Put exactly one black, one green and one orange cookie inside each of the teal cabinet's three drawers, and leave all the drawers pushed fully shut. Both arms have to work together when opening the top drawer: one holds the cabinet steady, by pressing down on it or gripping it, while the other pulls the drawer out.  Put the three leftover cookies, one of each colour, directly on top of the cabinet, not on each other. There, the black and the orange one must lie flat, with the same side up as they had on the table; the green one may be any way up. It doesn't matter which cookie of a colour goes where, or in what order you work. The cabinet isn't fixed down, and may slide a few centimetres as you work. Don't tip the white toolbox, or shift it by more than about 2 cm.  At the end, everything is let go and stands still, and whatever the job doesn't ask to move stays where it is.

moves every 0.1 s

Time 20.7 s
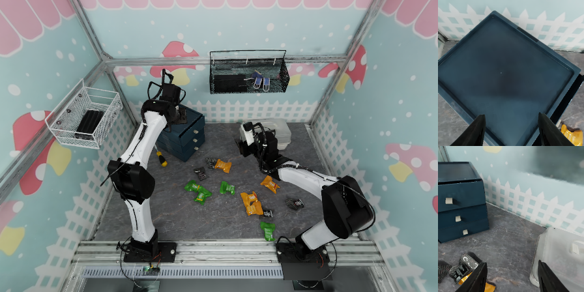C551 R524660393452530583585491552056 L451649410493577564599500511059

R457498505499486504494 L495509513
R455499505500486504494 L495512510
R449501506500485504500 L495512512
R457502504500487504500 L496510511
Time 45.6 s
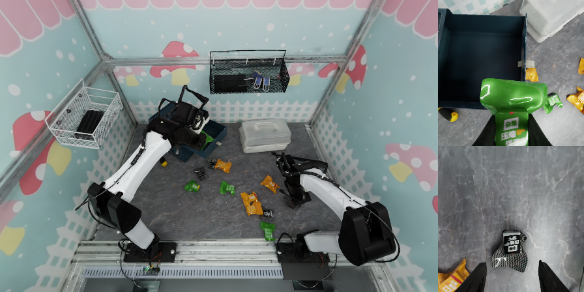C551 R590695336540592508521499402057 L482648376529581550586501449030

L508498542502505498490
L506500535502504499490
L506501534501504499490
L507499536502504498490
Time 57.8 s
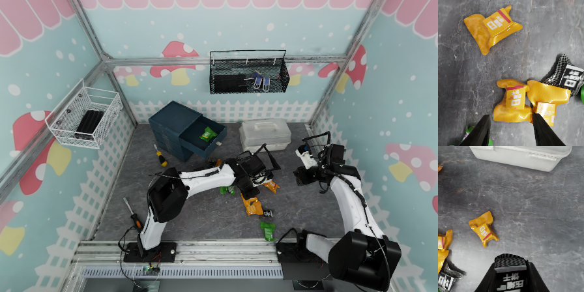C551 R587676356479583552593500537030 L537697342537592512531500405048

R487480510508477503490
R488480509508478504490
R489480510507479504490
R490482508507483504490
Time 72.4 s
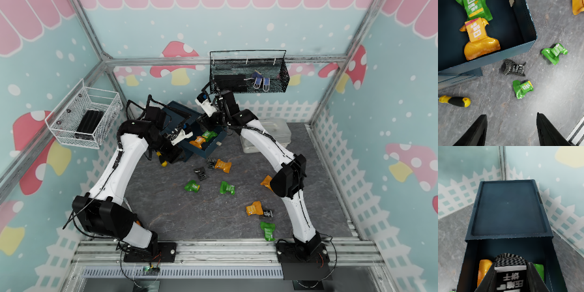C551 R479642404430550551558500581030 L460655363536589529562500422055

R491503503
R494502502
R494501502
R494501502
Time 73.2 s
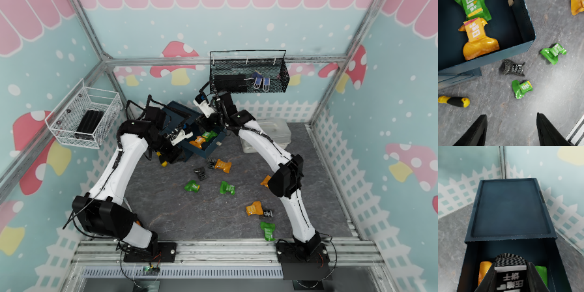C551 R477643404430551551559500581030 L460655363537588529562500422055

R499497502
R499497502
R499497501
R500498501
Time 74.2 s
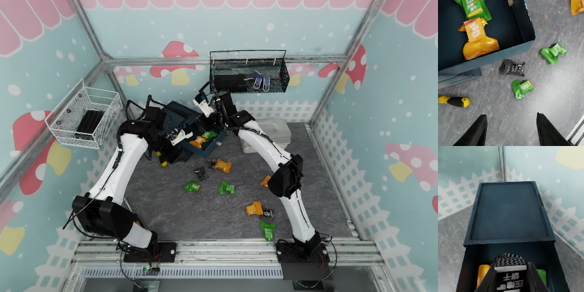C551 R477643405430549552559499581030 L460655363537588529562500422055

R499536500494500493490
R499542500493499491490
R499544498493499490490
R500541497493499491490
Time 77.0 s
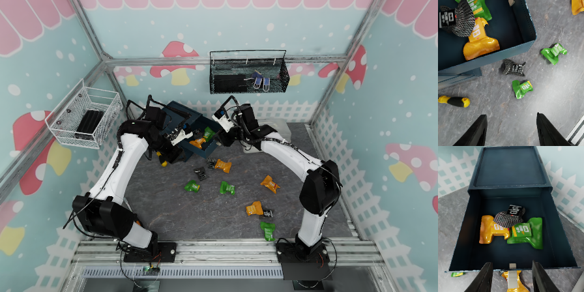C551 R498653390431555547557501582044 L460655363536589529562500422055

R519511488506496507500
R512503494506497507500
R505498503507498508500
R499496506508498508500
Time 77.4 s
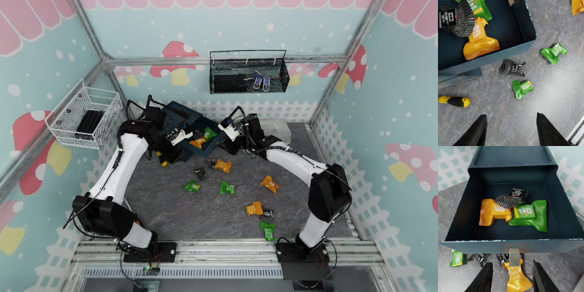C551 R503661386429553546556501583044 L460655363536589529562500422055

R498500505506498507500
R498502504505499505500
R498499505505499505500
R499499505504499505500
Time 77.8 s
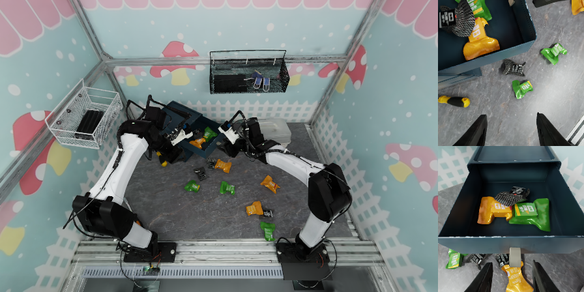C551 R502664386428550547555500584044 L460655363536589529562500422055

R500500505504500504500
R499502504503500504500
R499503504503500504500
R500502505502500504500
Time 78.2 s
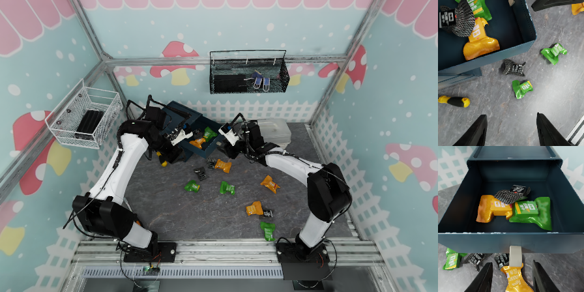C551 R502666386427549548555500584044 L460655363536589529562500422055

R500500505502500503500
R500498505502500503500
R500499505
R500499504
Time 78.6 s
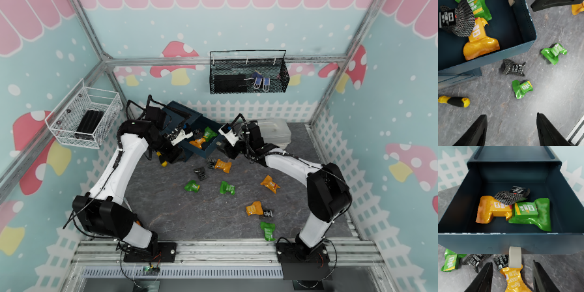C551 R502666386426547549555499584044 L460655363536589529562500422055

R500500504
R501500504
R500501503
R499502502
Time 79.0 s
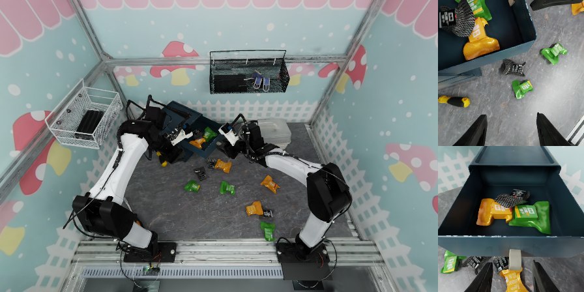C551 R502665386426545549554498584044 L460655363536589529562500422055

R500503502
R501503501
R501504501
R500503500
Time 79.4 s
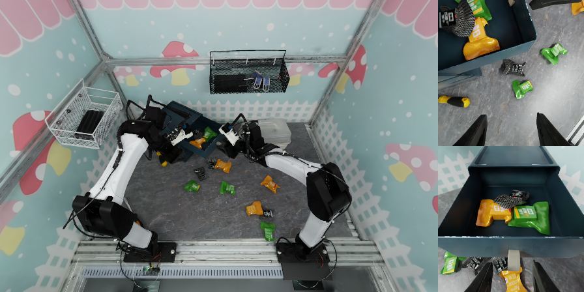C551 R502665387425545549554499584044 L460655363536589529562500422055

R500502500
hold
hold
hold
R494502504
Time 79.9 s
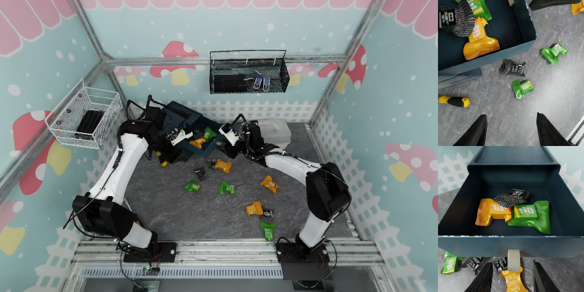C551 R502666387425545549554499584044 L460655363536589529562500422055

R488503509
R482503514
R478497517
R474491517
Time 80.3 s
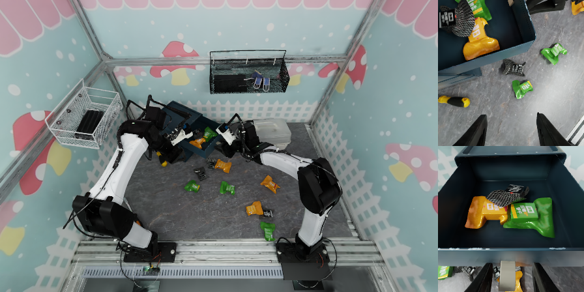C551 R498670391426547547554501584044 L460655363536589529562500422055

R471488516
R470489517
R470490517
R471491516
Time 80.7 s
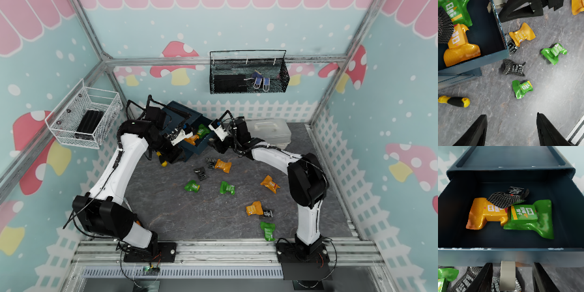C551 R490669397425546548554501584044 L460655363536589529562500422055

R471491516
R471492516
R471492516
R471493515
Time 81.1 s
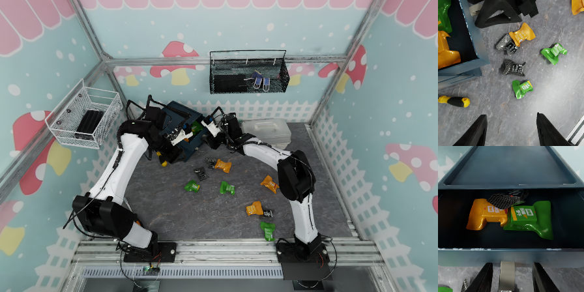C551 R481669403425546548554500584044 L460655363536589529562500422055

R472494515
R472494514
R472495514
R474496512
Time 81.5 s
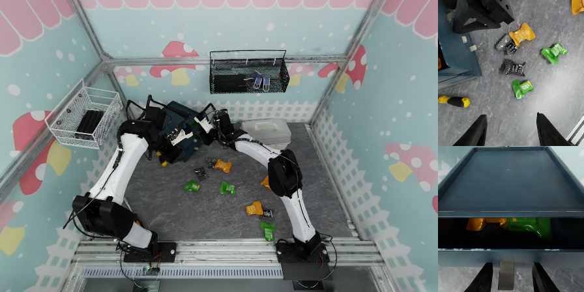C551 R473668408425545548554500584044 L460655363536589529562500422055

R476496510
R481497507
R484497505
R486498504
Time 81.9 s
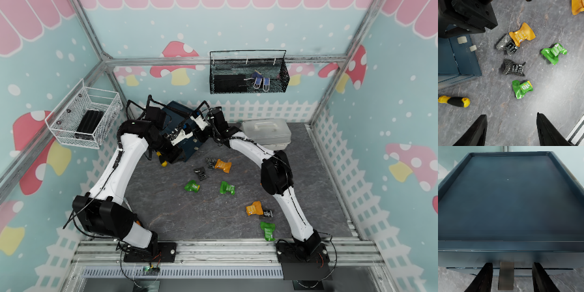C551 R468668412425545548554500584044 L460655363536589529562500422055

R486498504
R488498501
R490499498
R493499496
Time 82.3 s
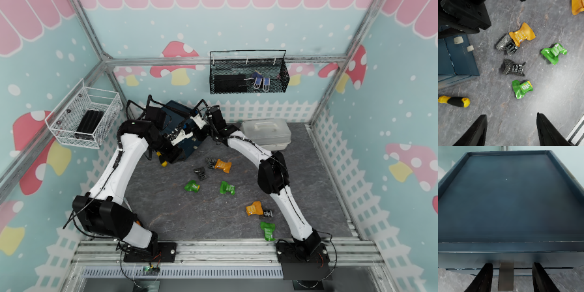C551 R467668413425546548555500584044 L460655363536589529562500422055

R493498496
R501496491
R510494486
R518492481
R523473481503500502500
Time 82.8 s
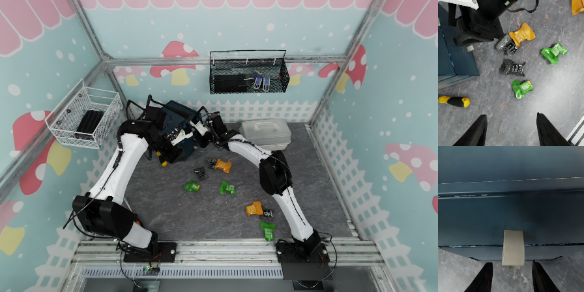C551 R470679408429554544555503584044 L460655363536589529562500422055

R527447483508500506500
R531436483510500507500
R535438481509501506500
R525451489508500505500
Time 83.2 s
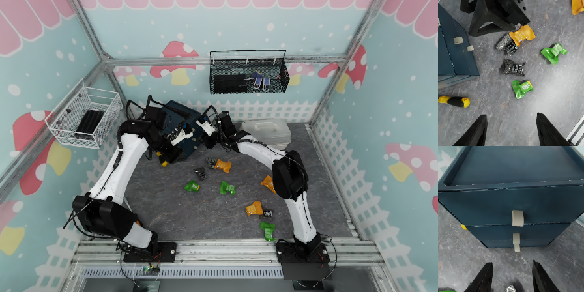C551 R479668402428551547555503583044 L460655363536589529562500422055

R524457488507501504500 L504504502500503500500
R526462485505501503500 L508509505500506500500
R533464479503501501500 L512513508500508500500
R525462484505501502500 L512511506500507500500
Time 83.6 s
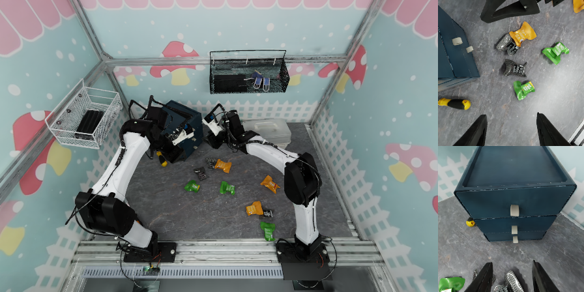C551 R486662397428549548557502582044 L461657365536589527560500420055

R527459484505501502500 L514511505500508499500
R530463481504502501500 L516510505501509498500
R535467476 L518512506501511498500
R528472481 L515510504500509498500
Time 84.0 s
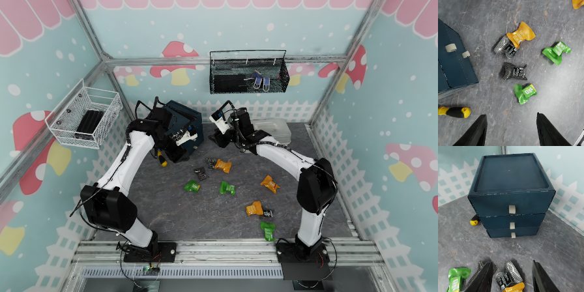C551 R494653392428548551559501581044 L464661367537589525555500417055

R530473481502502500500 L521515507501512498500
R532478478 L526519509501515498500
R539482472500502498500 L532525512501519497500
R530482479 L525519509500515497500
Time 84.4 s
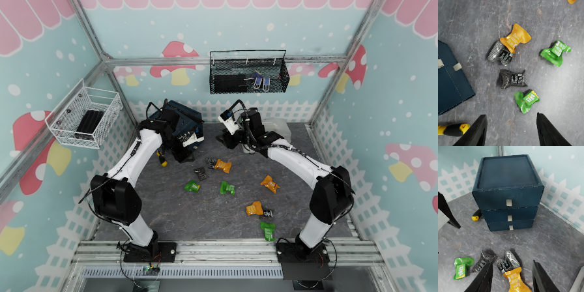C551 R503649387430548553561502579044 L469667370540589520545500411055

R531483478503502500500 L525518510501515497500
R533489476 L527517511502517497500
R540496471501502499500 L532520514502520496500
R530489480 L527513511502516496500
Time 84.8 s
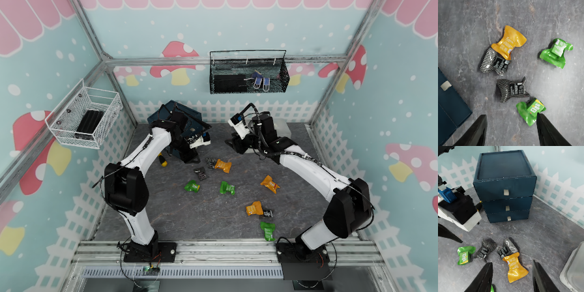C551 R513648380432549555564502577044 L475676374542590512532498405055

R529490479503501500500 L526512511503516496500
R530497477503501500500 L528510512503517496500
R537506471501501499500 L534515515503519495500
R528499479 L527513510502515496500
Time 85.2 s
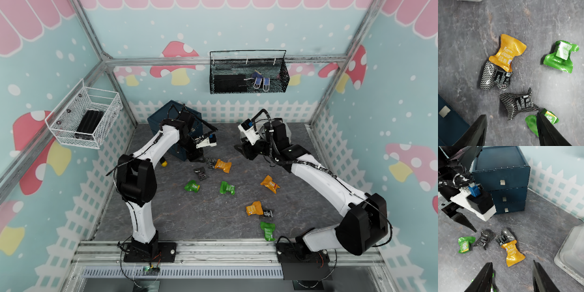C551 R523650374434550557566502575044 L482682379545589508519499402055

R526498480503501500500 L526515507501516496500
R527503478503501500500 L527513509501517496500
R534512473 L533517513501519495500
R526504480503500500500 L526514505499515496500
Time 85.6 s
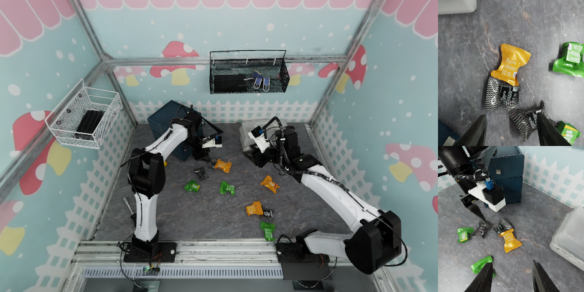C551 R532653368436550559569502573044 L488689385547588503505501400055

R524503481504500500500 L525517502498516497500
R524507479503500500500 L526515503498517497500
R528514476 L529516507499518496500
R524507481 L525516501497515497500
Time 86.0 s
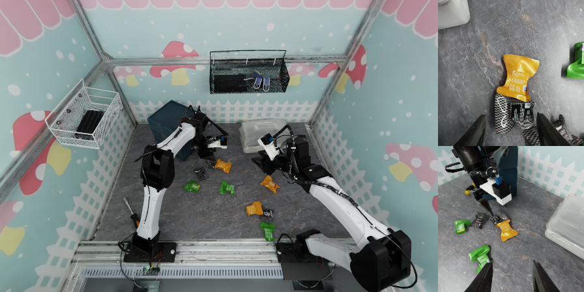C551 R540657363438549561571502571044 L495695390548588498491503400055

R518505483503499500500 L515510492496511498500
R514505483 L509501489496507498500
R513507483 L507495489497504497500
R512505486 L507495491497503497500
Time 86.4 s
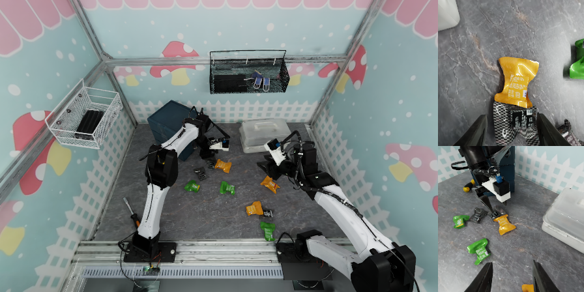C551 R545659359438548562571501570044 L496697389547588495486501401055

R510504488501499499500 L507495492497503497500
R508505488 L507495492497503497500
R507505488 L506496493498502498500
R508505489 L505499494
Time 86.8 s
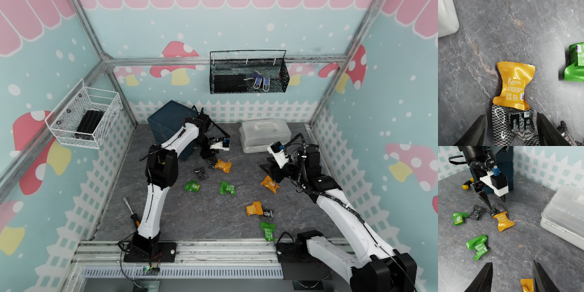C551 R548660357439549562572501570044 L498696388549587493484501401055

R507504489 L502501496
R506504490 L500501498
R503502491 L498502499
R502501492 L498502500
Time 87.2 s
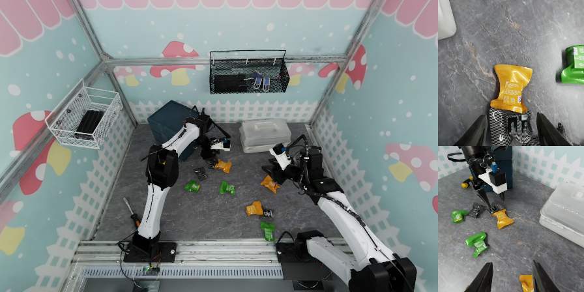C551 R549661356439549562572501570044 L498696387549587492484500401055

R501501493 L498501500
R501500494 L499502500
R501501494
R501500494
